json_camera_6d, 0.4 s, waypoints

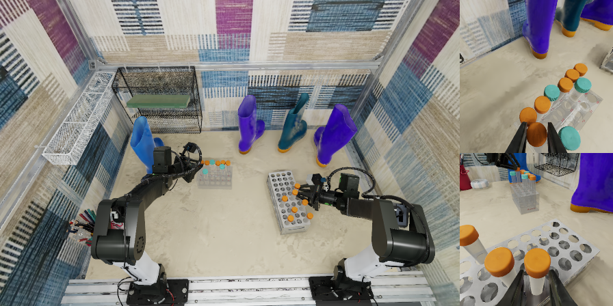R 270 150 894, -86 -14 50, 44 -71 55, 27. L -128 46 925, 62 -19 77, 72 53 -45, 20. Camera 889, -1 -62 -78
{"right": {"position": [0.270, 0.150, 0.894], "rotation": [-0.276, -0.693, -0.666, 0.439, -0.707, 0.555], "gripper": 0.027}, "left": {"position": [-0.128, 0.046, 0.925], "rotation": [0.319, -0.828, -0.462, 0.721, 0.528, -0.449], "gripper": 0.020}}

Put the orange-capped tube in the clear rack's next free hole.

{"right": {"position": [0.270, 0.151, 0.894], "rotation": [-0.277, -0.694, -0.664, 0.440, -0.706, 0.555], "gripper": 0.027}, "left": {"position": [-0.128, 0.044, 0.925], "rotation": [0.318, -0.826, -0.466, 0.726, 0.528, -0.441], "gripper": 0.018}}
